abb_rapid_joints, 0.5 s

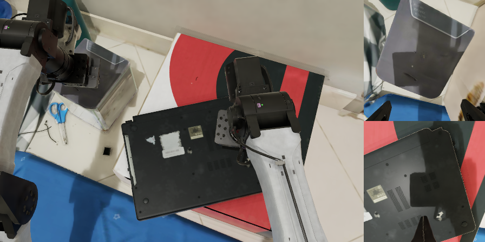R joints 16 115 109 -73 5 15, 414 -122 254, 21 -2 -98, 0 -100 2, 0. L joints 4 132 133 -78 0 -1, 498 262 241, 24 1 -97, 8 -100 1, 93. Camera 177 -38 905, 36 6 -93, 16 -99 0
T_ROB_R: MoveAbsJ [16.1,114.6,109.3,-73.4,4.6,15.4], vmax, fine, tool0;
T_ROB_R: g_MoveTo 0.0;
T_ROB_L: MoveAbsJ [3.8,131.7,133.4,-77.7,0.3,-1.2], vmax, fine, tool0;
T_ROB_L: g_MoveTo 93.3;

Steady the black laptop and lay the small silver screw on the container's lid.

T_ROB_R: MoveAbsJ [15.7,111.8,110.4,-75.0,4.1,14.5], vmax, fine, tool0;
T_ROB_L: MoveAbsJ [4.2,126.4,131.9,-76.9,0.7,-0.4], vmax, fine, tool0;
T_ROB_L: g_MoveTo 94.4;
